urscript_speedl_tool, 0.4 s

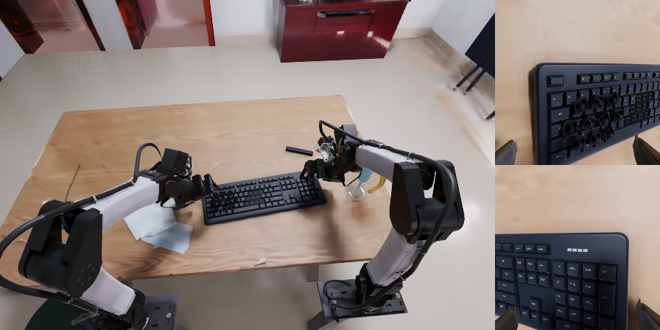R 220 731 515, -40 87 28, 92 36 17, 92. L -152 721 443, 41 83 37, 85 -49 17, 92. Camera 798, -1 79 62, 100 1 0

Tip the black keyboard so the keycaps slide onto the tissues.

speedl(in_tool([-0.007, 0.023, 0.038, 0.00, -0.01, 0.00]), a=5) # right
rq_move(0) # right
speedl(in_tool([-0.009, -0.008, 0.045, -0.01, 0.01, -0.03]), a=5) # left
rq_move(0) # left
